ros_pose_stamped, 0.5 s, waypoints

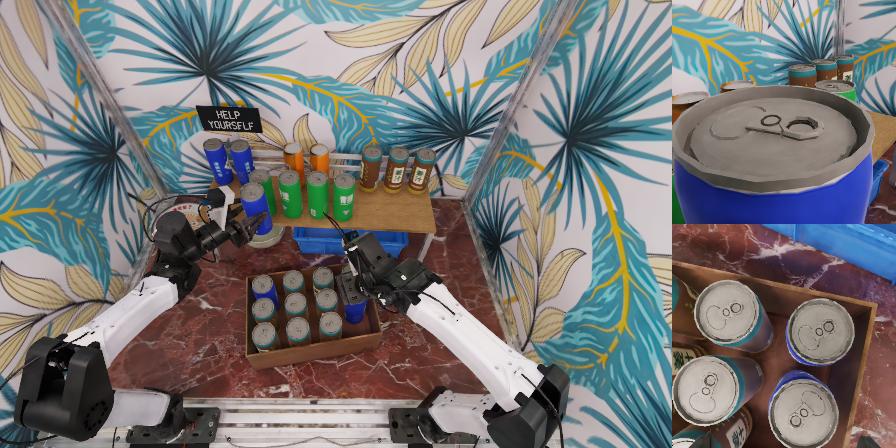R 264 -120 226, 49 22 -84, 39 -92 -1, 67. L 403 122 330, 67 -74 5, -74 -67 -6, 56. Camera -98 -59 896, 63 -2 -78, 0 -100 2
right_pose: {position: {x: 0.2643, y: -0.1196, z: 0.2264}, orientation: {x: -0.941, y: -0.189, z: -0.273, w: 0.059}}
right_gripper: {position: 0.0667}
left_pose: {position: {x: 0.4031, y: 0.1219, z: 0.3303}, orientation: {x: 0.622, y: -0.298, z: 0.670, w: 0.274}}
left_gripper: {position: 0.0565}

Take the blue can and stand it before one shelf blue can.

right_pose: {position: {x: 0.2771, y: -0.1281, z: 0.1887}, orientation: {x: -0.948, y: -0.079, z: -0.308, w: 0.023}}
right_gripper: {position: 0.0663}
left_pose: {position: {x: 0.4984, y: 0.2259, z: 0.3232}, orientation: {x: 0.688, y: -0.185, z: 0.676, w: 0.188}}
left_gripper: {position: 0.0438}
